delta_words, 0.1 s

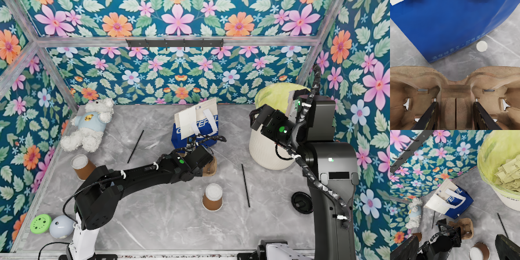R 200 478 408, -24 54 81, 83 55 -12, 91. L -13 810 462, 6 79 61, 100 -2 -7, 42. Camera 895, 0 78 62, 100 0 0

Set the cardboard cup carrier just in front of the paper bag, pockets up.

R right 0 L right 21 down 4 away 12 tipaway 2 ccw 9 tipleft 2 close 3
